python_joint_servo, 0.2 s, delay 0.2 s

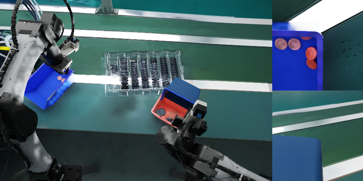R joints 60 63 33 -16 76 44, 253 -201 201, 92 -34 -18, -34 -94 1, 2. L joints -2 116 112 -83 -5 29, 395 308 155, 4 9 -99, -51 -85 -10, 38. Camera 55 -9 803, 38 2 -93, 5 -100 0
right.servo_j([1.043, 1.091, 0.572, -0.274, 1.320, 0.767])
right.gripper.move(0.002)
left.servo_j([-0.041, 2.028, 1.951, -1.456, -0.091, 0.502])
left.gripper.move(0.038)

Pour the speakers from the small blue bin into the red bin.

right.servo_j([0.720, 1.147, 0.876, -0.700, 0.734, 0.792])
right.gripper.move(0.000)
left.gripper.move(0.039)
